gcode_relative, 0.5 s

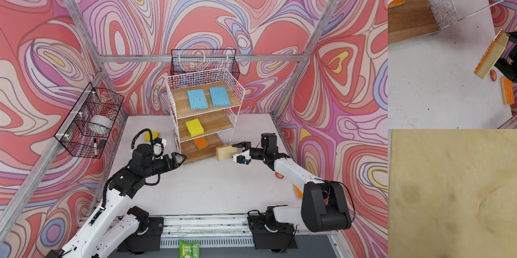R 307 -147 170, 38 83 -40, 65 6 76, 56. L 212 123 257, 51 -72 -48, -16 -62 76, 90. Camera -132 57 884, 64 -1 -77, -1 -100 0

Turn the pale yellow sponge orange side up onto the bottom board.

T1 G91 G1 X-21.5 Y54.1 Z27.8 A5.6 B-11.2 C6.1 S15.0
T2 G91 G1 X-7.7 Y6.3 Z3.6 A-9.3 B7.4 C-2.2 S90.7
